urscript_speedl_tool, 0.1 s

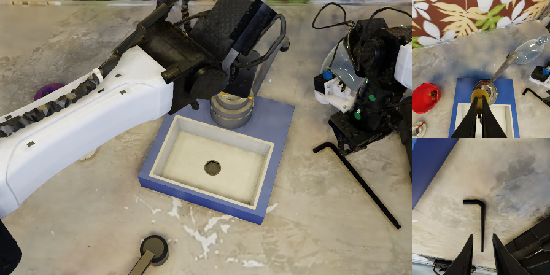R 264 636 329, 4 100 -7, 87 0 50, 31. L 36 506 410, 19 73 65, 95 3 -31, 8. Camera 696, 0 88 48, 100 0 0

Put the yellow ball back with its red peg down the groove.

speedl(in_tool([0.000, 0.000, 0.000, 0.00, 0.00, 0.00]), a=5) # right
rq_move(169) # right
speedl(in_tool([-0.007, 0.001, 0.004, 0.00, 0.00, 0.00]), a=5) # left
rq_move(255) # left
